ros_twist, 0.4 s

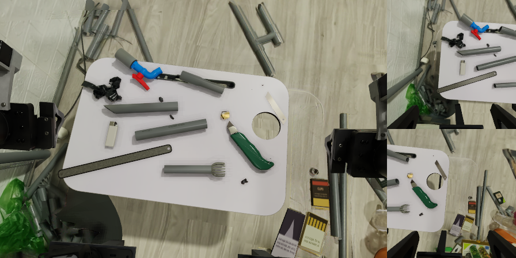R 271 -276 286, 42 0 -91, 4 -100 2, 87. L 274 273 301, 43 0 -90, 1 -100 1, 92. Camera 153 -6 759, 25 1 -97, 7 -100 0

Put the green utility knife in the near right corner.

right_twist: {linear: {x: 0.021, y: 0.117, z: -0.227}, angular: {x: -0.10, y: 0.37, z: 0.97}}
right_gripper: {position: 0.065}
left_twist: {linear: {x: 0.000, y: 0.000, z: 0.000}, angular: {x: 0.00, y: 0.00, z: 0.00}}
left_gripper: {position: 0.092}
